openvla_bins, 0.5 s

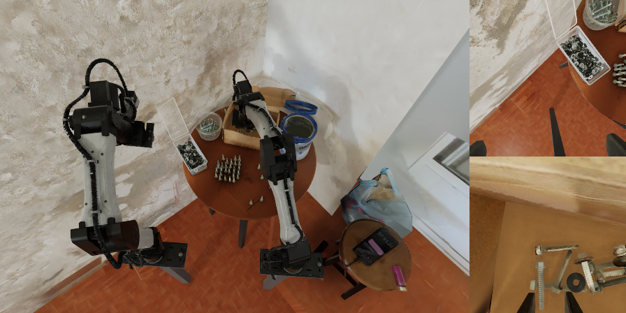R 35 -128 1168, -8 22 97, 99 10 5, 23. L -292 -58 827, 2 7 100, 100 7 -2, 94. Camera 999, 1 -49 -87

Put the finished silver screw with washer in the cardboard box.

129 111 77 128 129 128 73 128 128 128 128 128 128 255
